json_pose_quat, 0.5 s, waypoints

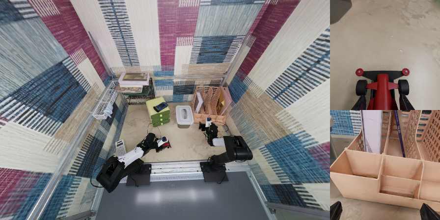R 369 -325 98, 95 -7 -32, -6 -100 4, 91. L 173 85 72, 21 -78 -59, -96 -27 2, 40. Camera -118 75 925, 63 0 -78, -3 -100 -2
{"right": {"position": [0.369, -0.325, 0.098], "rotation": [0.035, 0.811, -0.013, 0.583], "gripper": 0.091}, "left": {"position": [0.173, 0.085, 0.072], "rotation": [0.281, 0.713, -0.534, 0.356], "gripper": 0.040}}

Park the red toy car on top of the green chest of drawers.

{"right": {"position": [0.370, -0.325, 0.098]}, "left": {"position": [0.175, 0.082, 0.081], "rotation": [0.288, 0.704, -0.538, 0.362], "gripper": 0.035}}
